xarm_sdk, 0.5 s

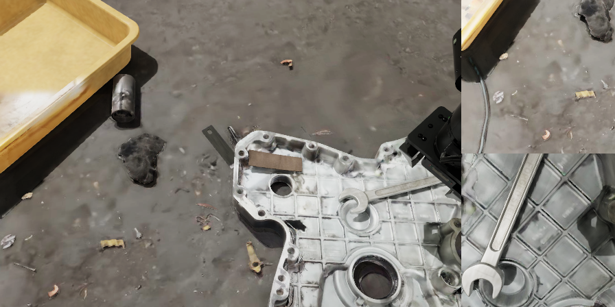R 367 -286 159, 8 -9 -99, -74 -68 0, 55. L 274 271 312, 48 -1 -87, -2 -100 0, 94. Camera 98 -18 699, 48 2 -88, 3 -100 0
right.set_servo_cartesian([367.4, -286.0, 159.5, 179.8, -6.9, -47.4])
right.set_gripper_position(499)
left.set_servo_cartesian([274.3, 270.9, 311.8, 179.8, -29.0, -1.0])
left.set_gripper_position(850)

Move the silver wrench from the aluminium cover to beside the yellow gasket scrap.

right.set_servo_cartesian([397.7, -289.7, 126.0, 179.9, -2.6, -63.8])
right.set_gripper_position(415)
